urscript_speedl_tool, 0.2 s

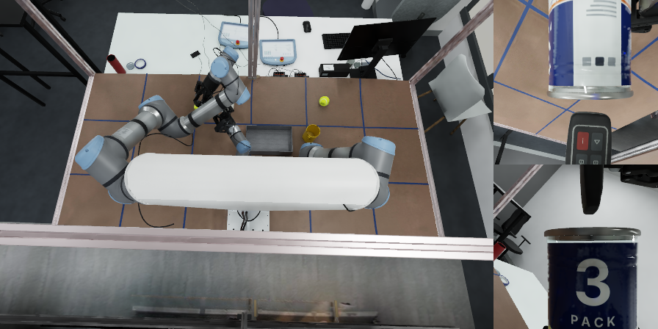R -173 1264 748, -50 -7 86, 66 -68 33, 73. L -258 1135 685, -61 67 -42, 56 -1 -83, 39. Camera 1581, 0 96 29, 100 0 0

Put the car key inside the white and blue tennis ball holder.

speedl(in_tool([0.000, 0.000, 0.000, 0.00, 0.00, 0.00]), a=5) # right
rq_move(161) # right
speedl(in_tool([0.107, 0.001, 0.003, 0.00, 0.00, 0.00]), a=5) # left
rq_move(255) # left
